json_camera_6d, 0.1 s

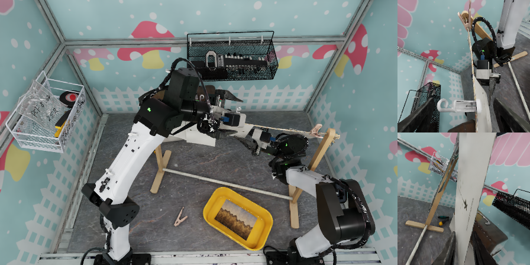R 139 5 787, -93 -36 8, 36 -92 13, 25. L 105 -46 633, 91 7 41, -15 98 16, 85. Camera 930, 0 -61 -79
{"right": {"position": [0.139, 0.005, 0.787], "rotation": [-0.028, -0.155, -0.987, 0.364, -0.922, 0.135], "gripper": 0.025}, "left": {"position": [0.105, -0.046, 0.633], "rotation": [0.387, 0.209, -0.898, -0.152, 0.975, 0.161], "gripper": 0.085}}

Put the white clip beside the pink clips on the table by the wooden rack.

{"right": {"position": [0.143, -0.006, 0.772], "rotation": [-0.021, -0.099, -0.995, 0.377, -0.922, 0.084], "gripper": 0.025}, "left": {"position": [0.108, -0.045, 0.633], "rotation": [0.394, 0.194, -0.899, -0.150, 0.978, 0.145], "gripper": 0.086}}
